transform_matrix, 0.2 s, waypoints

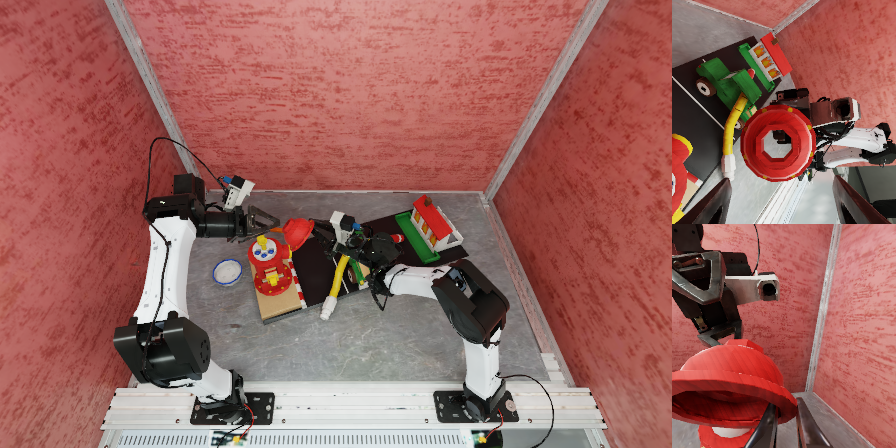R 367 111 283, 35 88 32, 90 -41 15, 13. L 326 205 328, 29 -87 -39, -37 -48 79, 72. Camera -119 58 886, 63 -1 -78, -1 -100 1
right matrix: -0.266 0.898 0.351 0.367 -0.237 -0.414 0.879 0.111 0.934 0.151 0.323 0.283; gripper: 0.013
left matrix: 0.884 -0.371 0.286 0.326 0.081 -0.480 -0.873 0.205 0.461 0.795 -0.394 0.328; gripper: 0.072

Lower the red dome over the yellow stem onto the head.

right matrix: -0.266 0.898 0.350 0.366 -0.237 -0.412 0.880 0.111 0.935 0.151 0.322 0.283; gripper: 0.000
left matrix: 0.877 -0.369 0.308 0.337 0.092 -0.500 -0.861 0.193 0.472 0.783 -0.404 0.323
